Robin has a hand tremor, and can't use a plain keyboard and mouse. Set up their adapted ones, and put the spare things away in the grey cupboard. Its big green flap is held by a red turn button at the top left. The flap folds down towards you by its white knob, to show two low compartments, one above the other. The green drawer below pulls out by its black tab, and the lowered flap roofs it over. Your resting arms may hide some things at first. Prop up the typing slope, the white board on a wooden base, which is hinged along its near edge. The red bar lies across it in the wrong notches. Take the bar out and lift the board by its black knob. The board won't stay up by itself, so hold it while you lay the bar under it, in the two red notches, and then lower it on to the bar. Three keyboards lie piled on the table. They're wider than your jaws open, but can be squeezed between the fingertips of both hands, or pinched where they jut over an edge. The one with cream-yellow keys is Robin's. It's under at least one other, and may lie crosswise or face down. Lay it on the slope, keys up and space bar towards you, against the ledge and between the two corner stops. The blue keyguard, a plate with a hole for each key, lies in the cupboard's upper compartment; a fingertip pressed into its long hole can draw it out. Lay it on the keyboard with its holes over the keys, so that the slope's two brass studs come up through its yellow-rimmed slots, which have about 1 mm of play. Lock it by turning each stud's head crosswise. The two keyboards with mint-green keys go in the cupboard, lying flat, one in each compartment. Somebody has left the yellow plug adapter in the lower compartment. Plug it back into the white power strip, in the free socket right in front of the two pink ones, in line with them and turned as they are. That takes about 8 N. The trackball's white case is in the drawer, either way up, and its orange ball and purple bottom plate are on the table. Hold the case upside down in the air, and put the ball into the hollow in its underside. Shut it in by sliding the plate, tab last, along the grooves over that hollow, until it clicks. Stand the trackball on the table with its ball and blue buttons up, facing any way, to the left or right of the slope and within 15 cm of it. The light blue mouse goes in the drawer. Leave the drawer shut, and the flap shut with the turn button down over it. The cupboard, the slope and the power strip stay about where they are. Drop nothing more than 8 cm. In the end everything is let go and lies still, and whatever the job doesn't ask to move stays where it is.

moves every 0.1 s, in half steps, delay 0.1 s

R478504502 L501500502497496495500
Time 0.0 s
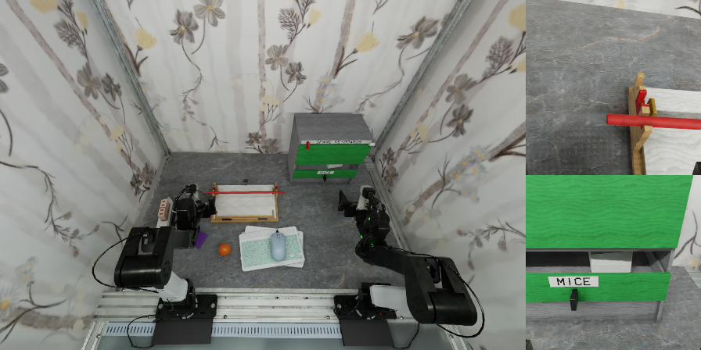C551 R593675372499509600600498501095 L438700376503542591599489502095

R456508505498500501500 L501500504493492489500
R432514508496500501495 L502500506489488482495
R424512510497504503495 L499492511488484478495
R445502510499508502495 L499486513493484481495
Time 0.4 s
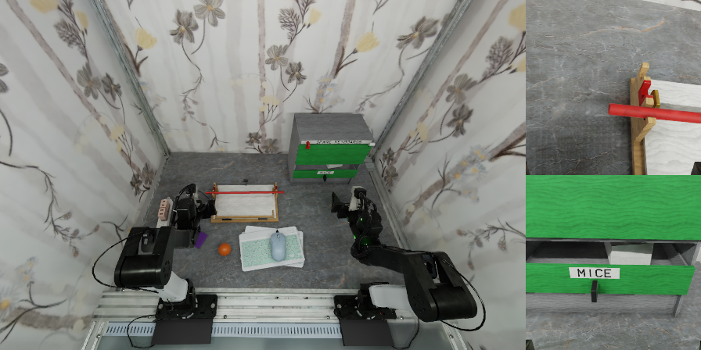C551 R584678372495513599600497506092 L438702375503547588599484506092

R448494516501512504495 L497482513493482481495
R447490518503512503495 L497486511491482480495
R430500518499510504495 L497484511490480476495
R450498515501510504495 L497482511493484481495
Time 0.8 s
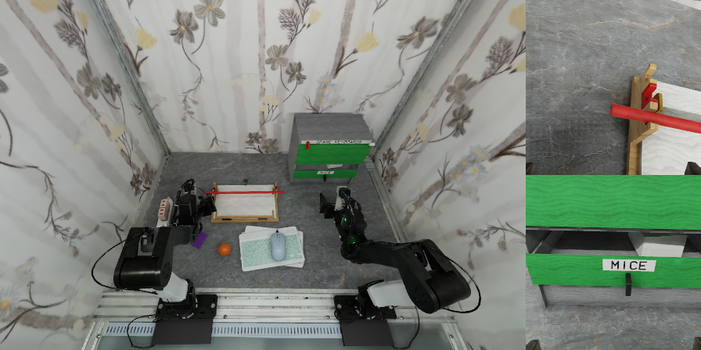C551 R572681373494516599600497507085 L438702376501552585596475514085

R452496515501512504495 L498484509491482480495
R448500516499512504495 L498486509491482480495
R428504517499510504495 L499484511490480478495
R446502514499510504495 L498482509493484481495
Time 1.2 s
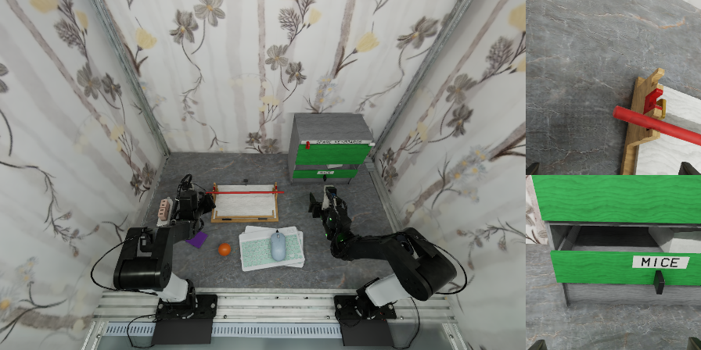C551 R559683375494518598600498506077 L438702377500558582591466524077

R447506512497510503495 L498484509491482482495
R443506513497510503495 L498486509489482480495
R423510514497508503495 L499484511488480478495
R440510509497508503495 L500486508491484482500
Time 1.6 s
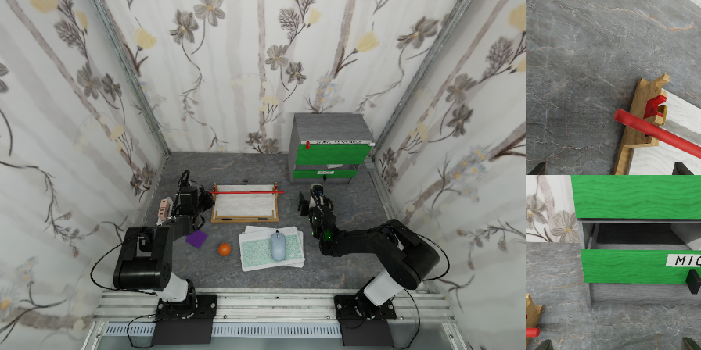C551 R549684376495519598600498505071 L438702378500562579586460532070

R444512508494508502495 L499492504489482482495
R443512511494510502495 L499496504487482481495
R423514514494508502495 L498494507486480477495
R438516508494506502495 L498494509489484482500
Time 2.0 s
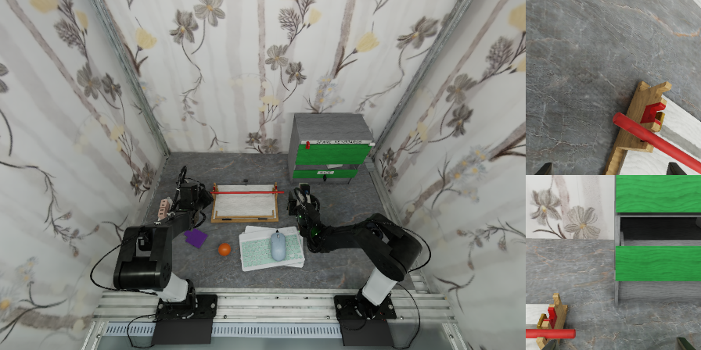C551 R538686378495522598600499505064 L438701379499565576579454541064

R442518507494506500495 L497502505485484481495
R440518508494508500495 L499506502482484480495
R422518510494506500495 L497504505481482476495
R437516504494506500495 L501502504486486479500
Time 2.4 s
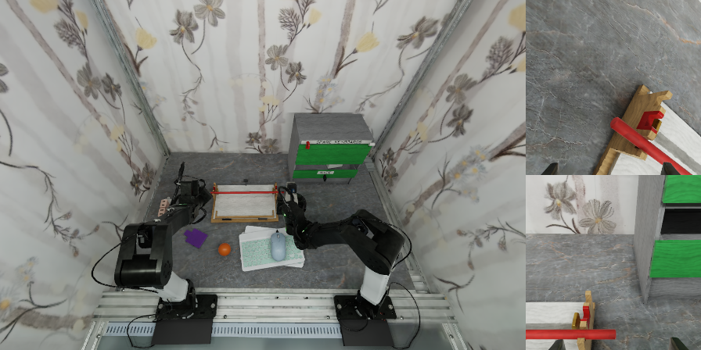C551 R527688379495524597600500505058 L438700380499570572571450549058

R441520505494506500495 L501502502486484479495
R440522508494508500495 L498504501484482477495
R422524510494506500495 L497502505483480475495
R436520502493504498495 L495500505486484479500
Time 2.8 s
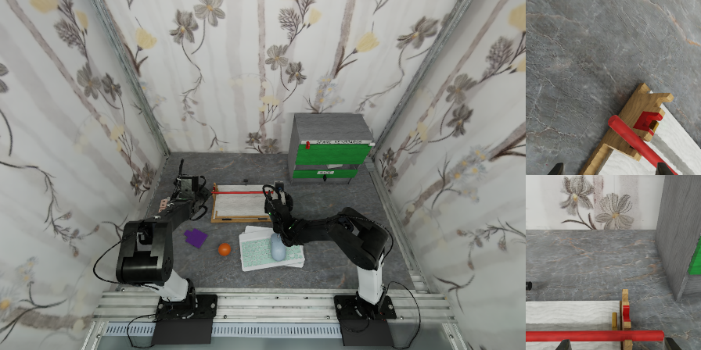C551 R515690381495527596600501505051 L439700381502574567562446557051

R438520502493504498495 L494502502484484479495
R437522504493506498500 L496504501484484477495
R422524508493506498500 L497502503483482474495
R438524502493506496500 L496502501486484479500
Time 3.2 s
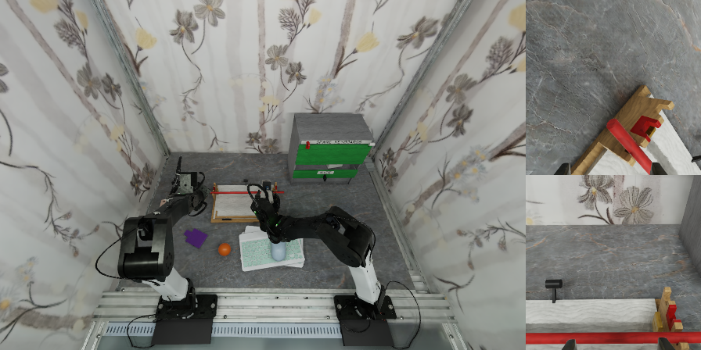C551 R503692383495529596600502505045 L438700382504577563552444565045

R444526498493506496500 L498502501484484477500
R452524500493506496500 L498502501481482476500
R449522503495506495500 L497502503481482476500
R459522501495504495500 L496502501484484479500
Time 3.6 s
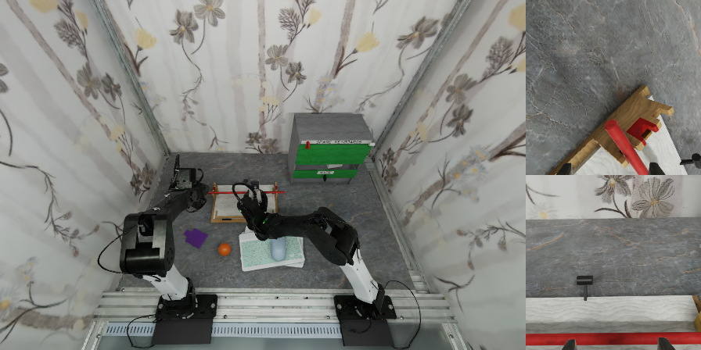C551 R493694384495532595600503505045 L439700383507580559541444571043

R466520497497504495500 L499504496484486479500
R474520496497506495500 L499504496484486479500
R477516498497506495500 L498502499485486481500
R479514497497504497500 L498500499487486483500
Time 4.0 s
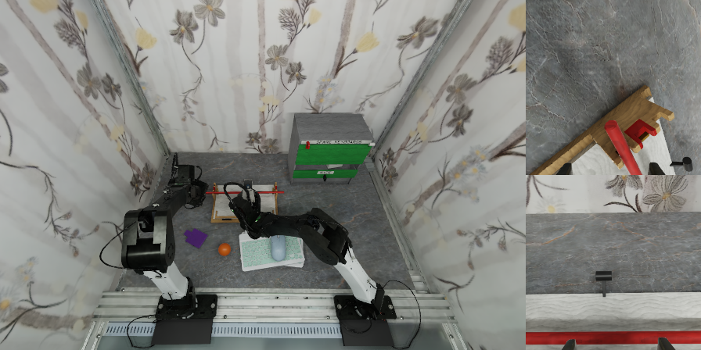C551 R487696384495534594600502505045 L439700383511583555532445577043

R481512497499504496500 L498500499488488485500
R485512498499504496500 L498502499488490487500
R489512497499504496500 L496500501484484479500
R495510495 L497500503478478471500
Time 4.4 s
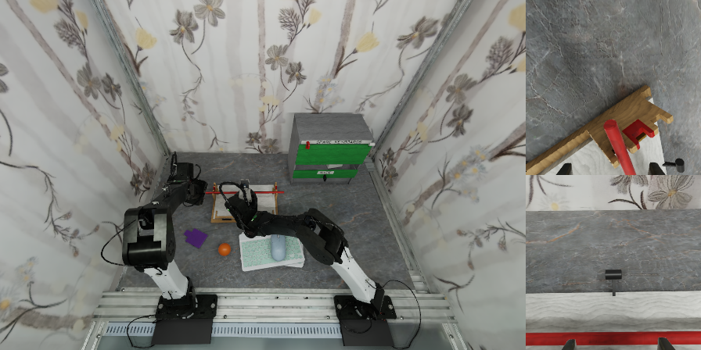C551 R484697385495535594600502505045 L439700384514584552524446581043

R497508495 L497500503476476465500
R497506497 L500502500474476465500
R497506497 L502506493475478469500
R497506497 L504506491478482473500
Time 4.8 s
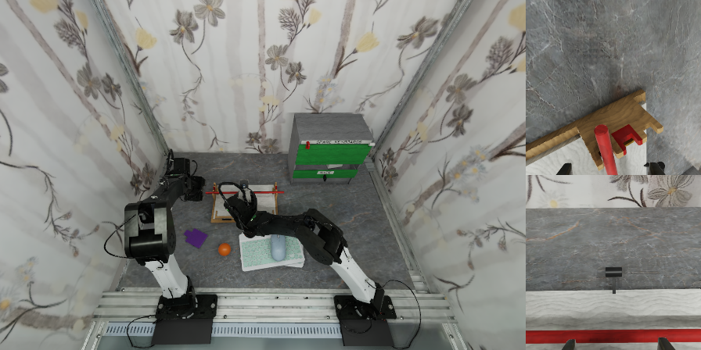C551 R484697385496535593600501504045 L438699386520586548509450586043

R499504496 L504504491482486480500
L501502489488492487500
L500500492492494492500
L500500494492496494500
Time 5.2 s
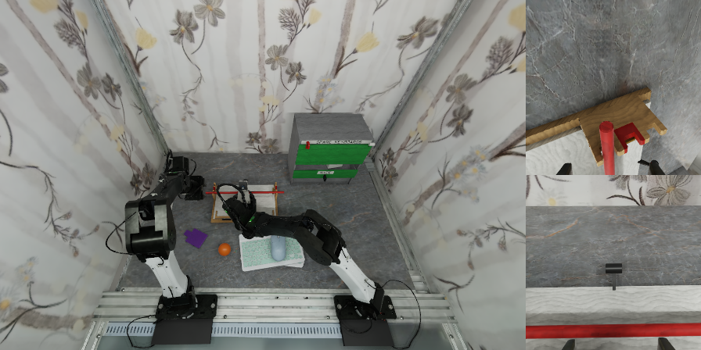C551 R483698384497535594600500503045 L439700386524586544500455589043

L498500494493496496500
L498500494495498495500
L497500497495498497500
L497502497
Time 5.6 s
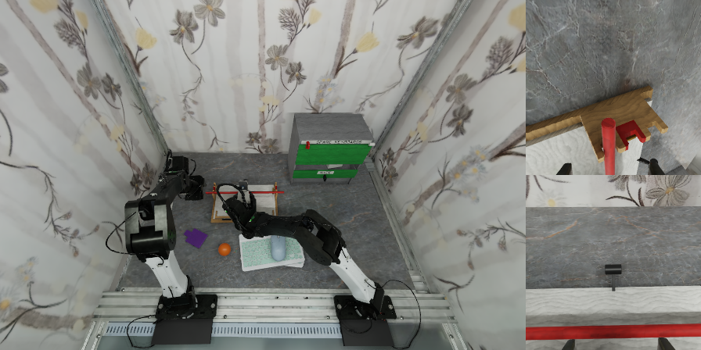C551 R483698384497535594600500503045 L439700385525587543498456590043

hold
hold
hold
hold
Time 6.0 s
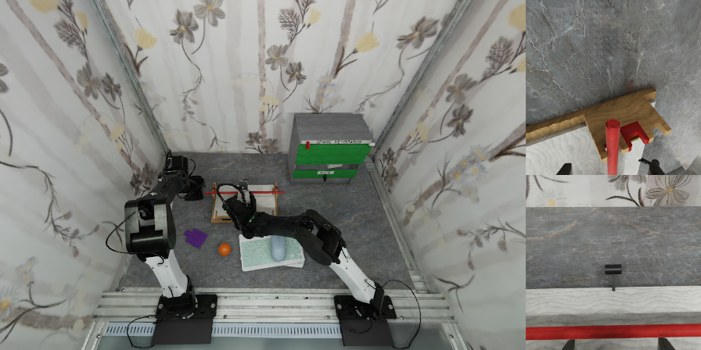C551 R483698384497535594600500503045 L439700385525587542497458591043

hold
L504514509
L510526514
L513532517
L512522515
L510518514
